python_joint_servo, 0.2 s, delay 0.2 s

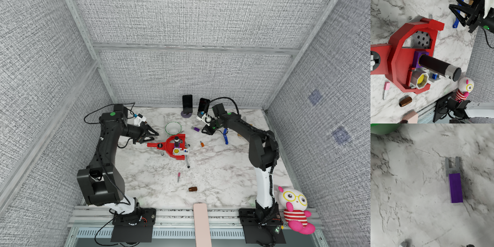R joints 21 127 102 -38 -21 -28, 478 -62 78, 28 47 -84, 82 -57 -5, 35. L joints 8 91 86 -77 50 -10, 312 219 247, 19 -74 -64, 17 -62 77, 33. Camera -100 82 882, 62 -2 -79, 0 -100 2
right.servo_j([0.365, 2.222, 1.780, -0.655, -0.360, -0.497])
right.gripper.move(0.035)
left.servo_j([0.147, 1.588, 1.494, -1.348, 0.871, -0.180])
left.gripper.move(0.033)

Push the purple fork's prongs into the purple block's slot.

right.servo_j([0.351, 2.286, 1.930, -0.705, -0.379, -0.573])
left.gripper.move(0.032)
